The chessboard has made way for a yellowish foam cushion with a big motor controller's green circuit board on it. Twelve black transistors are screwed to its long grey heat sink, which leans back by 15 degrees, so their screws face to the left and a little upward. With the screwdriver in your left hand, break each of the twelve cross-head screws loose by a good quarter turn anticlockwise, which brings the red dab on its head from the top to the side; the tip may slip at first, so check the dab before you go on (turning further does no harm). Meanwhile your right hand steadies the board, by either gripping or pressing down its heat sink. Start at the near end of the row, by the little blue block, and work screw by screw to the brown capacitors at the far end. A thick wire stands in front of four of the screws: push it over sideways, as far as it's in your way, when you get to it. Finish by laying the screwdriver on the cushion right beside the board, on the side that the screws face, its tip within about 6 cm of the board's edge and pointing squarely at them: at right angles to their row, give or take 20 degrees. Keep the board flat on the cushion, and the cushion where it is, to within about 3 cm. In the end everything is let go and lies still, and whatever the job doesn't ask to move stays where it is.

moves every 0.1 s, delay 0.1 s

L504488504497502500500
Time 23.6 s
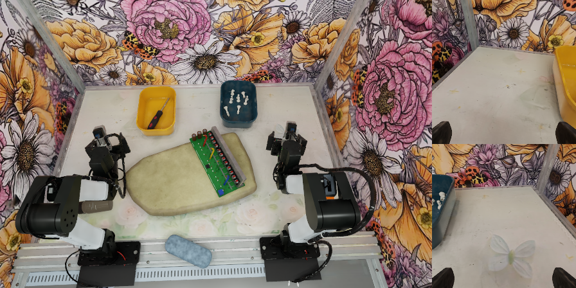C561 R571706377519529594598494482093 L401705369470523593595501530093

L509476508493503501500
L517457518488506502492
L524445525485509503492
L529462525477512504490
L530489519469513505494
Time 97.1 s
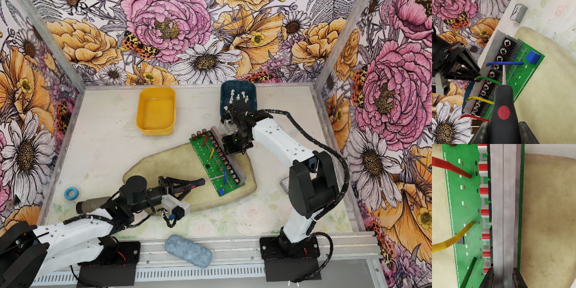C561 R513707354467594509586526544016 L483701319586530541495586449026

R496517497496501497490 L498495505
R496517497496501497490 L497497507
R497517497496501497490 L497497507
R497517497496501498490 L499497505501503499490
R496517497496501498490 L501495504502504499490
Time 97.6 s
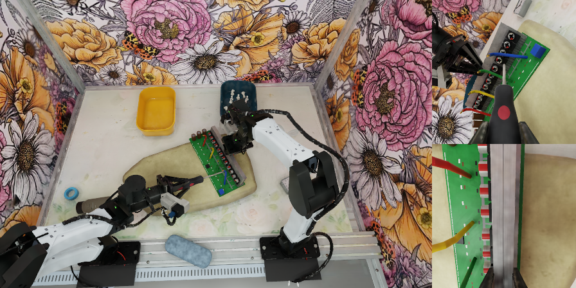C561 R513707354467594509586526544016 L481701321584530545497585448026

R496517497496501497490 L503494504503505499490
R497517497496501497490 L506493503503505499490
R497517497496501498490 L509491502503505498490
R497517497496501498490 L510488501504504498490
R497517497496501497490 L509486501504504497490
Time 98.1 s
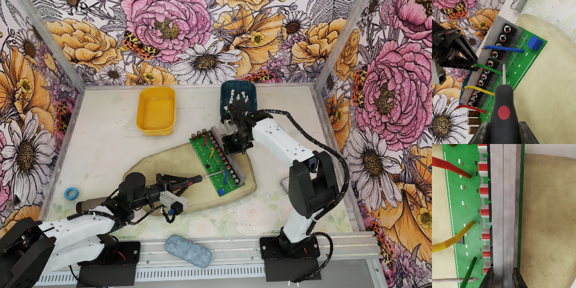C561 R513707354467594509586526544016 L480704323584532544496584446026

R496517497496501497490 L508485501504504497490
R497517497496501498490 L507486501504504498490
R497517497496501498490 L507487500504504498490
R497517497496501497490 L507487500504504498490
R497517497496501497490 L506491499503503499490
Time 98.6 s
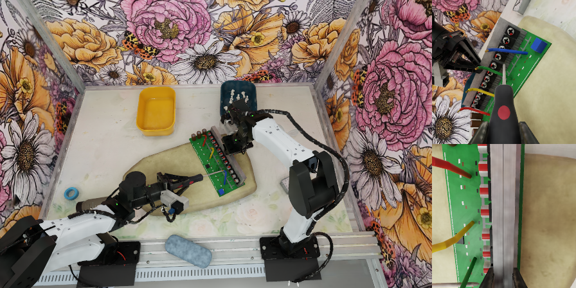C561 R513707354467594509586526544016 L481702323585530543496585448026

R497517497496501498490 L504495499
R497517497496501498490 L502498499
R497517497496501497490
R497517497496501497490
R497517497496501498490
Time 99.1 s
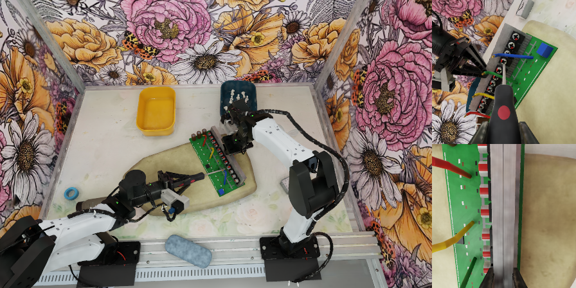C561 R513707354467594509586526544016 L482700324586528542496587450026

R497517497496501498490
R496517497496501497490 L502501501
R497517496496501497490 L505501503
R497517497496501497490 L506502503
R497517497496501498490 L505501502
R497517497496501498490 L502499501
R497517497496501497490 L501497502
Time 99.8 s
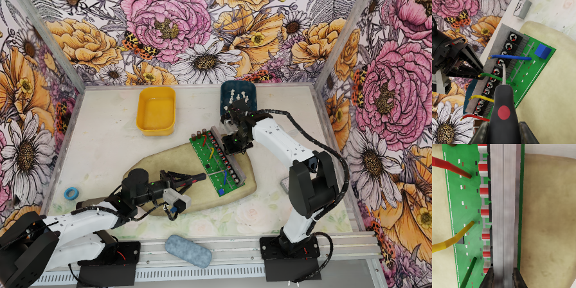C561 R513707354467594509586526544016 L483701324586530541494586449026

R497517497496501497490 L500497502
R497517497496501497490 L500497502
R497517497496501498490 L500498502
R497517497496501498490 L500499502
R497517497496501497490
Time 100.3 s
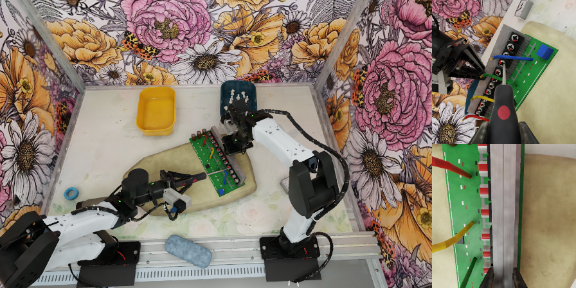C561 R513707354467594509586526544016 L483700324586529542495587450026

R497517497496501497490
R497517497496500498490
R497517497496501497490
R497517497496501497490
R497517497496501497490
R497517497496500498490
R497517497496501498490 L503501501
R497517497496501497490 L505501502
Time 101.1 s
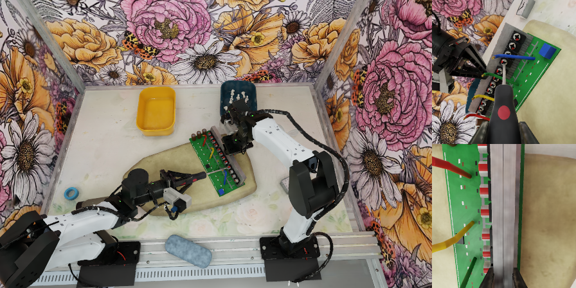C561 R513707354467594509586526544016 L483700325586529542496587450026

R497517497496500497490 L507502503
R497517496496501497490 L509501504
R496517496496501497490 L508501504493498496490
R495517495496501497490 L507501503485496493490
R494517494496501498490 L506501502465490485490
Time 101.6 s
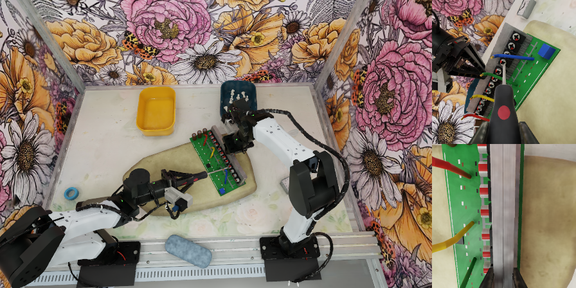C561 R514707355467594509586526544016 L484701325586528542498585448026

R494517494495501498490 L506501502449485478490
R494517494495501498490 L505501501436482472490
R493517493495501498490 L505501501430480469490
R493517493495501498490 L505501501426479468490
R493517493495501498490 L505501501425478467490
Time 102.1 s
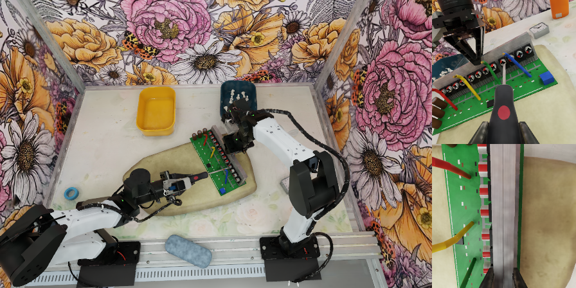C561 R514707355467594510586525545016 L485701325587528542532535412026

R493517493495501498490 L505501501424478467490
R493517493495501498490 L505502500424478467490
R493517493495501498490 L505502500424479467490
R493517493495501498490 L505502500424479467490
R493517493495501498490 L505502500424479467490
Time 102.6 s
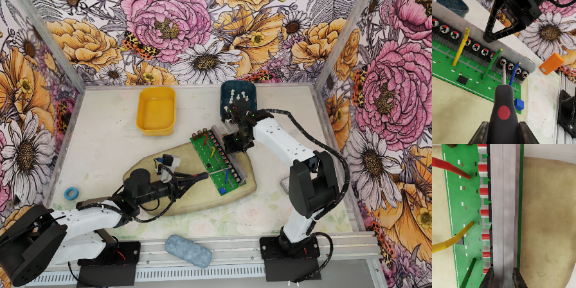C561 R514707355467594510586525545016 L485700325587527542549440436026

R493517493495501498490 L505502500424479467490
R493517493495501498490 L503502499445485477490
R493517493495501498490 L501502498466491487490
R493517493495501498490 L501502498483496494490
R493517493495501498490 L501502498491498498490
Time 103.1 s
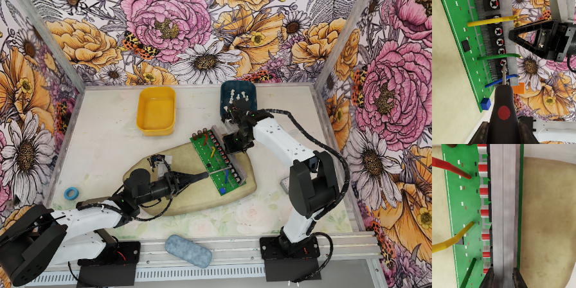C561 R514707355467594510586525545016 L485700325587526542528404501026

R493517493495501498490 L501502498496499500490
R493517493495501498490 L501502498
R493517493495501498490 L501502498
R493517493495501498490 L501502498
R493517493495501498490 L501502498
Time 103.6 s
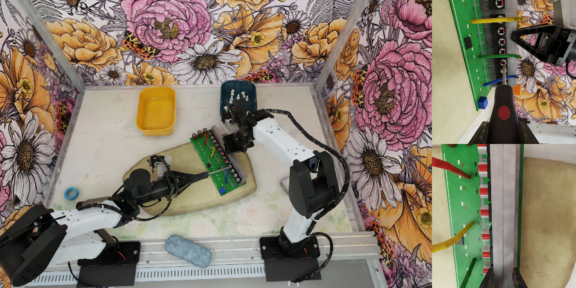C561 R514707355467594510586525545016 L485700325587526542526404507026

R493517493495501498490 L501502498
R493517493495501498490 L495501497507503505490
R493517493495501498490 L488499496513505508490
R493517493495501498490 L479498491513504508490
R493517493495501498490 L471498486509504506490
R493517493495501498490 L469505482511505509490
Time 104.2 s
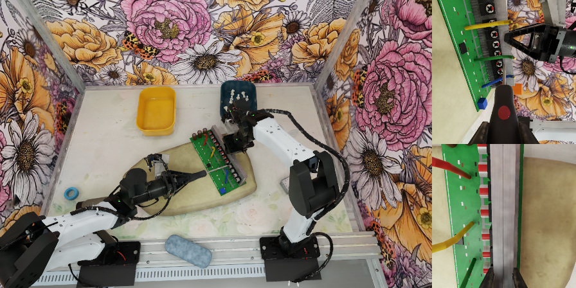C561 R514707355467594510586525545016 L483696325587524544528404497026

R493517493495501498490 L469515481514507513490
R493517493495501498490 L474519489518509517490
R493517493495501498490 L477519498520510518490
R493517493495501498490 L482517505521511518490
R493517493495501498490 L487512508523513517490
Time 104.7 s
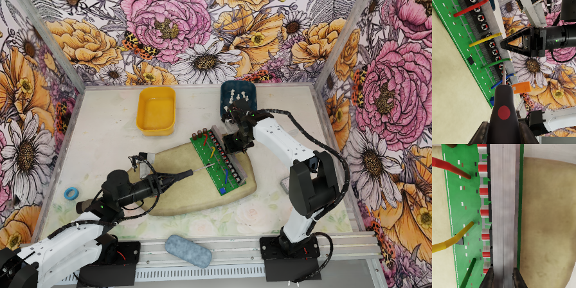C561 R514707355467594510586525545016 L471695324585524547538410477026

R493517493495501498490 L495505509525514516490
R493517493495501498490 L501499510527514515490
R493517493495501498490 L507499506528514514490
R493517493495501498490 L511501505529513513490
R493517493495501498490 L515502505530512513490
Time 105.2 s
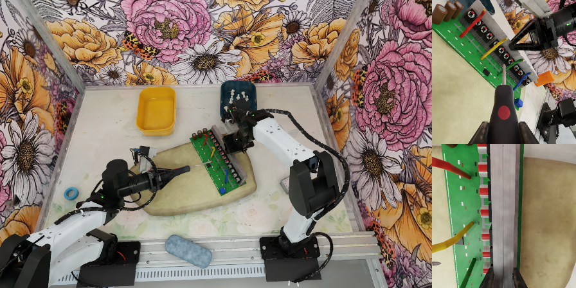C561 R514707355467594510586525545016 L470698329585529544549428451026

R493517493495501498490 L519499505531512512490
R493517493495501498490 L520496506532510512490
R493517493495501498490 L519495508533509512490
R493517493495501498490 L512495508526505508490
R493517493495501498490 L505495507518503505490
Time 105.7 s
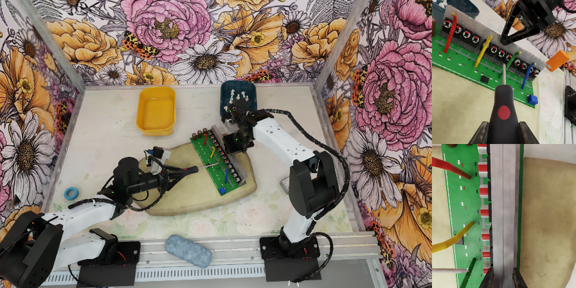C561 R514707355467594510586525545016 L477700331587530540549453427026

R493517493495501498490 L500495505527506510490
R493517493495501498490 L499495503540510516490
R493517493495501498490 L499496502551514521490
R493517493495501498490 L499497502556516524490
R493517493495501498490 L502498495550514522490
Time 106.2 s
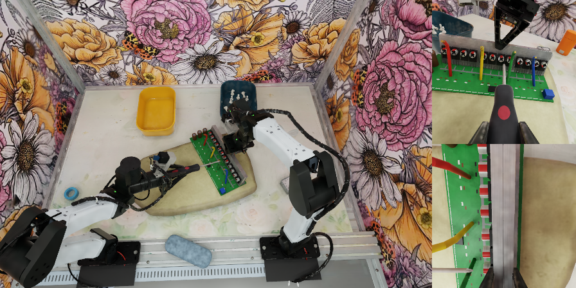C561 R514707355467594510586525545016 L477700332587529541545491411026

R493517493495501498490 L505499488543512519490
R493517493495501498490 L507499483537510516490
R494517493495501498490 L505501481533509514490
R493517493495501498490 L503504482530508514490
R493517493495501498490 L502505484529507514490
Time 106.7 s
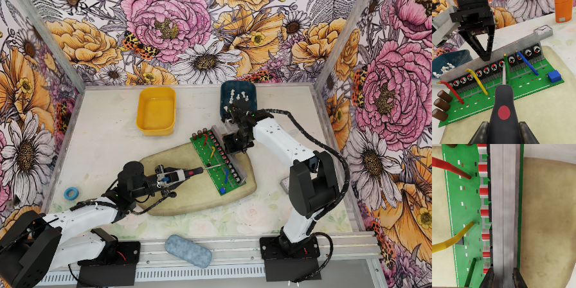C561 R514707355467594510586525545016 L481699328587528541528541413026

R494517493495501498490 L498505493528507513490
R493517493495501498490 L493506501525506512490
R493517493495501498490 L491507505521505510490
R494517493495501498490 L492507505519505510490
R493517493495501498490 L494507504519507510490
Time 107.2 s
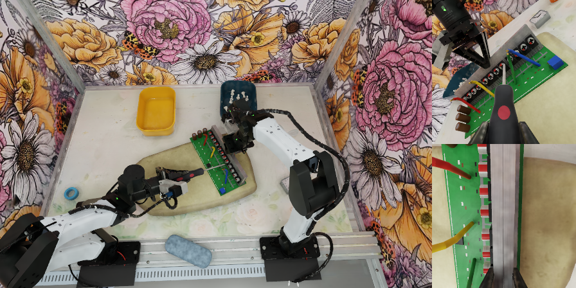C561 R514707355467594510586525545016 L481699327586527543515567428026

R493517493495501498490 L495505503518507509490
R494518493495501498490 L498504503520508510490
R494518493495501498490 L502502502523509510490
R494517493495501498490 L503500501518508508490
R493517493495501498490 L502498500513506505490
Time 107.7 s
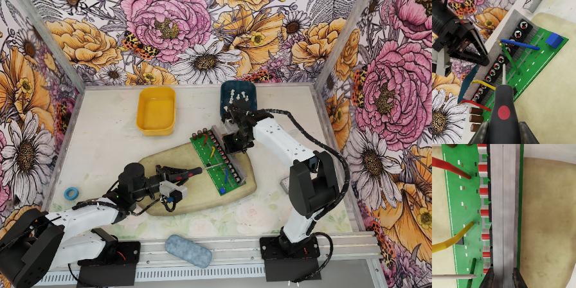C561 R514707355467594510586525545016 L480701329585530543501582442026

R494517493495501498490 L501496499508504502490
R494517493495501498490 L501497499505503501490
R494518493495501498490 L501497498503503500490
R494517493495501498490 L501498498502503500490
R494517493495501498490 L500498498
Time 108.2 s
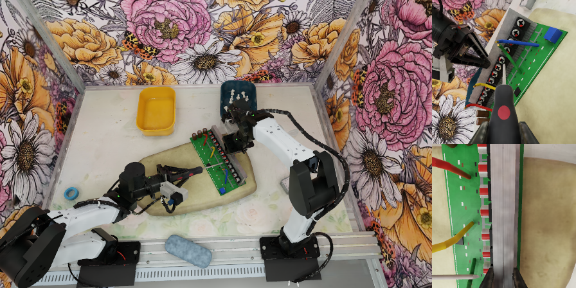C561 R514707355467594510586525545016 L480701330586529543497586449026

R494518493495501498490
R494517493495501498490
R494517493495501498490
R494517493495501498490
R494518493495501498490
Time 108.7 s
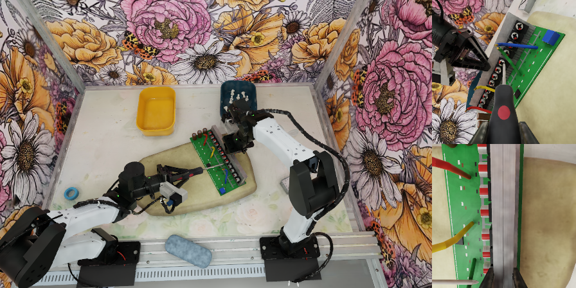C561 R514707355467594510586525545016 L480700329587528541496586450026

R494518493495501498490
R494517493495501498490 L502500502
R494517493495501498490 L504500504
R494517493495501498490 L505500505
R494518493495501498490 L504502504
R494518493495501498490 L502503501
R494517493495501498490 L502503500
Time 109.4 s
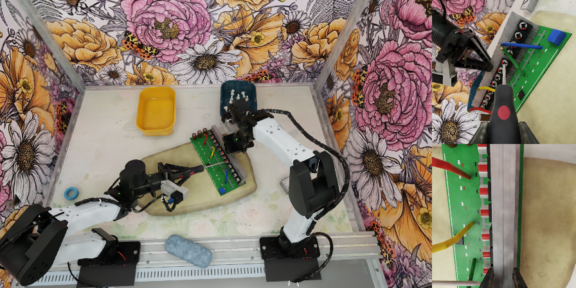C561 R514707355467594510586525545016 L481700331587528542496587450026

R494517493495501498490 L502502500
R494517493495500498490 L501503500
R494517493495500498490 L500502501
R494517493495500498490
R494517493495500498490
R494517493495500498490
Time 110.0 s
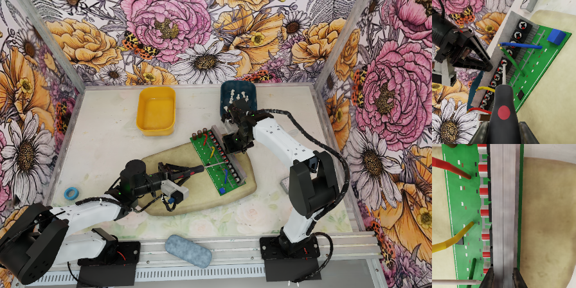C561 R514707355467594510586525544016 L481700331587528542496586450026

R494517493495500498490 L503502502
R494517493495500498490 L506502503
R494517493495500498490 L508502504
R494517493495500498490 L508502504
R494517493495500498490 L505502503
R494517493495500498490 L504502503493497497490
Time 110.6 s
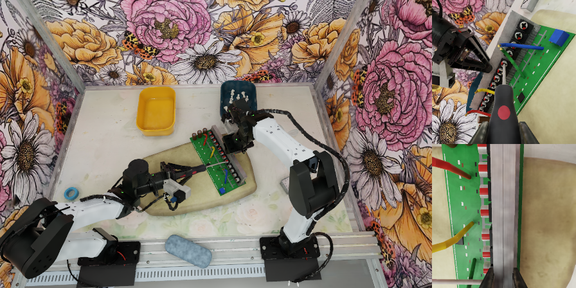C561 R514707355467594510586525544016 L483701332587528541496586450026

R494517493495500498490 L504502503486495494490
R494517493495500498490 L504502502466489486490
R494517493495500498490 L503502502449484478490
R494517493495500498490 L502502502436481473490
R494517493495500498490 L502502501429479469490
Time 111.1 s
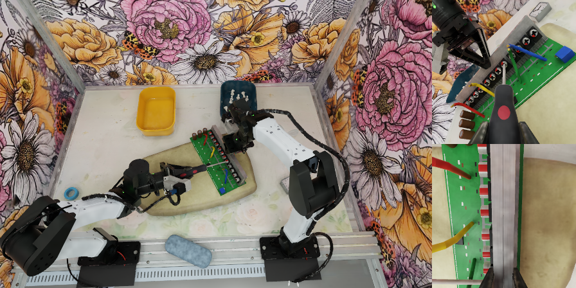C561 R514707355467594510586525544016 L483701332587528541514566426026

R494517493495500498490 L502502501426478468490
R494517493495500498490 L502503501425478467490
R494517493495500498490 L502503500424478467490
R494517493495500498490 L503502500424478467490
R494517493495500498490 L503502500424478467490
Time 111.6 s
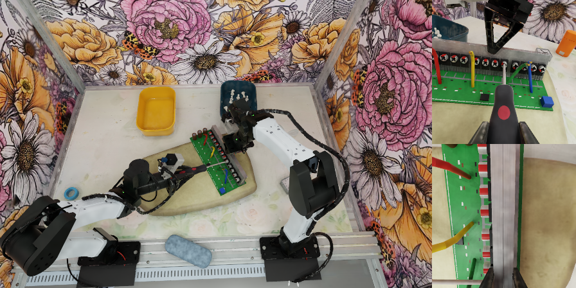C561 R514707355467594510586525544016 L484701331587527541548476416026

R494517493495500498490 L503502500424478467490
R494517493495500498490 L503502499424478467490
R494517493495500498490 L503502499425478467490
R494517493495500498490 L501501498446484477490
R494517492495500498490 L500501497467490486490
